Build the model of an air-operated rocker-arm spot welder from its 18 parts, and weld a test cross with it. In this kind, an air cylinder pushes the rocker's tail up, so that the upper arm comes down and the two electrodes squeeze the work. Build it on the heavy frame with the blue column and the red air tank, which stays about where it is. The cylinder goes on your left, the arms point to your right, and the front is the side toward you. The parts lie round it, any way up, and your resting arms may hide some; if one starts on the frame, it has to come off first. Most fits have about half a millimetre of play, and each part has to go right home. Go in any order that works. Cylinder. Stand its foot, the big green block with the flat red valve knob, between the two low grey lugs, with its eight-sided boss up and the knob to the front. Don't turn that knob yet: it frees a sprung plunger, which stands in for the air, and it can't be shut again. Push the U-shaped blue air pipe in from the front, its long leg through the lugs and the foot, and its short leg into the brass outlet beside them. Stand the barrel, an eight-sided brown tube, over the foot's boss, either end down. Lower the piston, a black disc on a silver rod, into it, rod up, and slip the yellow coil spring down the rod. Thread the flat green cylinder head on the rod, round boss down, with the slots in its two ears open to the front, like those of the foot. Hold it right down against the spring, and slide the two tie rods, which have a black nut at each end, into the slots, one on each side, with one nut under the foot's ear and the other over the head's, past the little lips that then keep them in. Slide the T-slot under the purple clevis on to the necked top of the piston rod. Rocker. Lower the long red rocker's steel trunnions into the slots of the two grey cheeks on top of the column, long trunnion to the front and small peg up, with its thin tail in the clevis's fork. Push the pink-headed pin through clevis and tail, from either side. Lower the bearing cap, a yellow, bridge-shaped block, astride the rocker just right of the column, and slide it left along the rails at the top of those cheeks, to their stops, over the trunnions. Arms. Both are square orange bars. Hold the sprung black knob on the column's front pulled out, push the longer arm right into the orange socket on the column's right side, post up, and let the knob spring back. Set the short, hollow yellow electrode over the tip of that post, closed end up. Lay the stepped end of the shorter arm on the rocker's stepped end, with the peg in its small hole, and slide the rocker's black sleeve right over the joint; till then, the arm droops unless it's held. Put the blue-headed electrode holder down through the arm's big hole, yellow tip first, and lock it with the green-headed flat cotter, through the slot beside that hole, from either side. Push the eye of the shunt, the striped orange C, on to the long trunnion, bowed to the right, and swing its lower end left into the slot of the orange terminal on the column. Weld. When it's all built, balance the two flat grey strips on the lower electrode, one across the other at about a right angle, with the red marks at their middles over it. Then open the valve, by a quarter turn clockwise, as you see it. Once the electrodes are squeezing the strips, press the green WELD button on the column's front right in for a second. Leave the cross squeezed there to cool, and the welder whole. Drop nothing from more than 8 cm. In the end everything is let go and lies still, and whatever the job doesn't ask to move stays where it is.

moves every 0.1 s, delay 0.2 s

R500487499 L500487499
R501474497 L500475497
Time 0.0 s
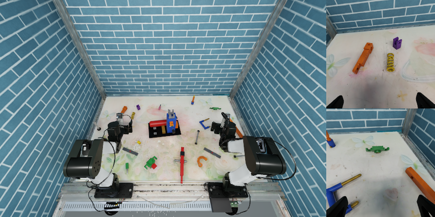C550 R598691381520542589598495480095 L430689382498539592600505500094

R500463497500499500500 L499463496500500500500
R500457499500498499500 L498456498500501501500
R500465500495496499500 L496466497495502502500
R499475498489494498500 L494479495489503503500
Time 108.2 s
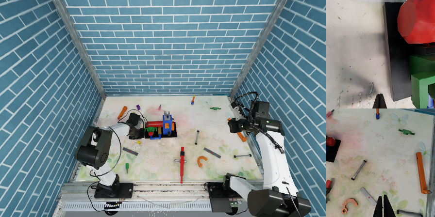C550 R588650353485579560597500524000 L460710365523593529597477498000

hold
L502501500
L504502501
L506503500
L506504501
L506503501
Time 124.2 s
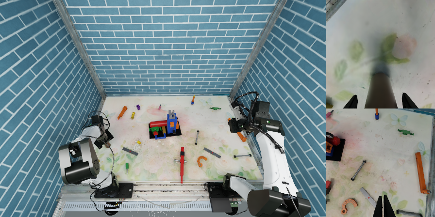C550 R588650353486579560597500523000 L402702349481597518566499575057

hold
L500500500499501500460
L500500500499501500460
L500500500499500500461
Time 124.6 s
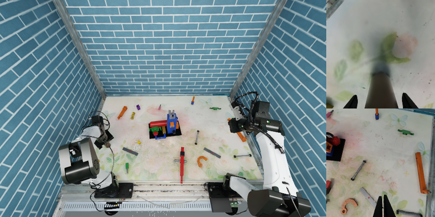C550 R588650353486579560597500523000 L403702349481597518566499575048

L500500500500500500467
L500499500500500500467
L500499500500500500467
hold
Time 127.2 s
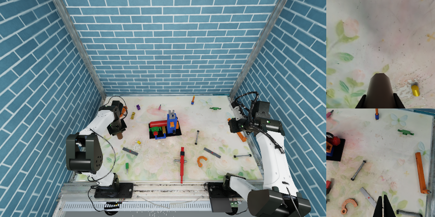C550 R588650353486579560597500523000 L428686358486599509585508552034

L536488512501508501490
L537490516503507500490
L537492520505507500490
L537493523507506499490
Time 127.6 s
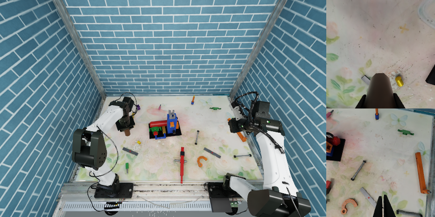C550 R588650353486579560597500523000 L441682362487599510590508542034

L527495518506504499490
L530495517507504499490
L534494517507505499490
L541494518507506499490
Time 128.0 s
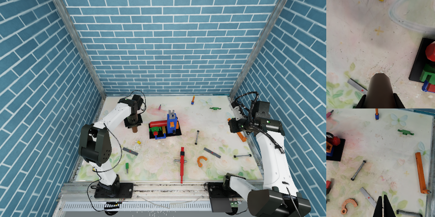C550 R588650353486579560597500523000 L451682367488598514594506534034

L544494517507506498490
L544494515507506498490
L542494514507505498490
L540495512506505497490
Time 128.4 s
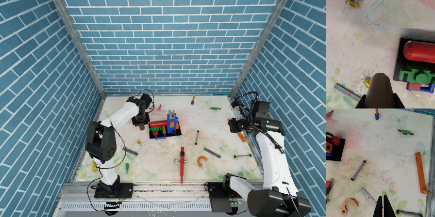C550 R588650353486579560597500523000 L464681371491598519596504526034

L535497510506504497490
L529497508505503497490
L525497507505502498490
L522496508505502498490
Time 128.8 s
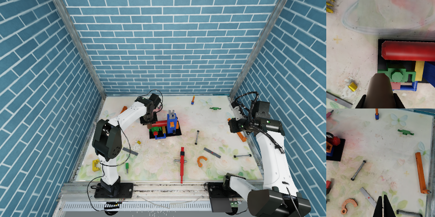C550 R588650353486579560597500523000 L476682374495597523598501519034

L519496507505501498490
L514498505504501498490
L510500503503501499490
L508502502502501500490
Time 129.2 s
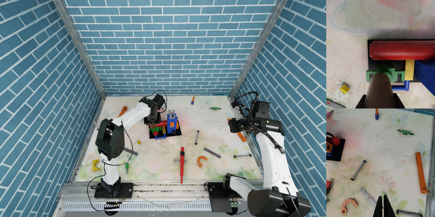C550 R588650353486579560597500523000 L481682374496597525599500516034

L507505500
L507507498500502500490
L506505499
L504504499
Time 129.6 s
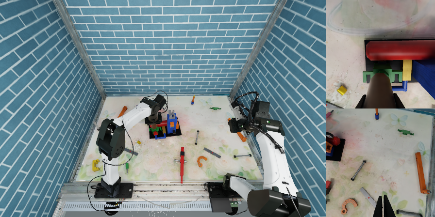C550 R588650353486579560597500523000 L482683374497597526599500515034

L504504499
L504503499
L504503499
L504503499
L504503499
L502502499
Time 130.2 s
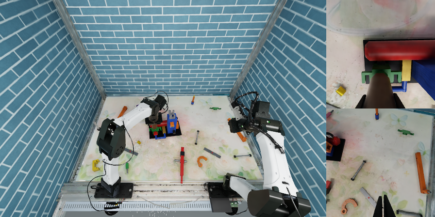C550 R588650353486579560597500523000 L482683374497597526599500514034

hold
hold
hold
hold
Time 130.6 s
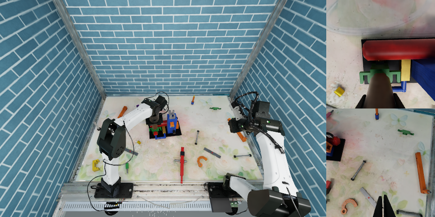C550 R588650353486579560597500523000 L483684374497597526599499514034

L500501500
L500503500501500500490
L499504500
L499504500502500500490
hold
L501497502503500500490
L500494502
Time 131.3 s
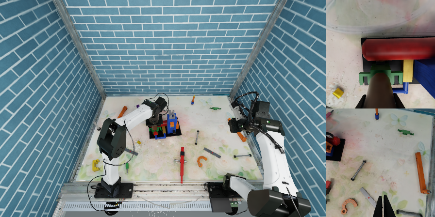C550 R588650353486579560597500523000 L483687374497597525599500514034

L499494501
L499494501
L499494501
L499494501
L499494501
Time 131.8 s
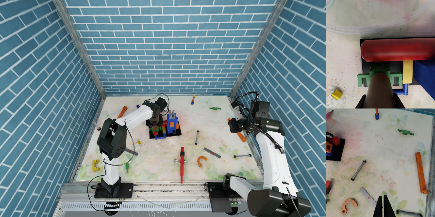C550 R588650353486579560597500523000 L483687374496596526599500513034

L499495501
L500495501
L500495501
L500495500
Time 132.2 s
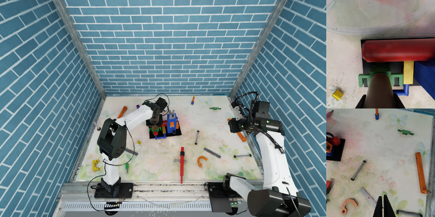C550 R588650353486579560597500523000 L483687374496596527599501514034

L500496500
L500498500
hold
hold
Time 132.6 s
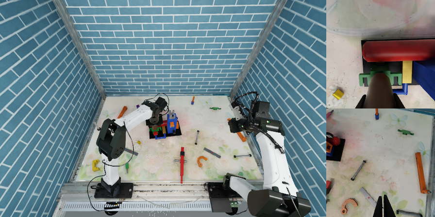C550 R588650353486579560597500523000 L483686374496596528599500514034

L500503500
L500504500
L500505500
L500505500
L500505500
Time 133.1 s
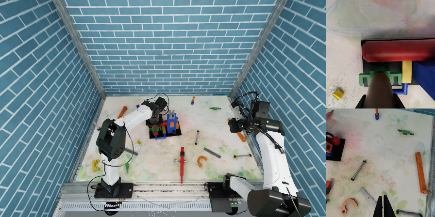C550 R588650353486579560597500523000 L483686374497596528599500514034

L500505501
L501506500
L501506501
L500505500
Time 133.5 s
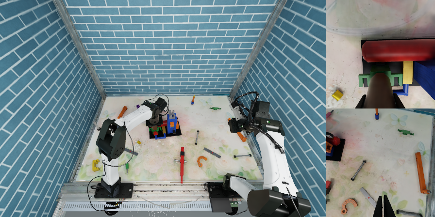C550 R588650353486579560597500523000 L483687374497596528599500514034

L500504500
L500504500
L500504500
L500503500
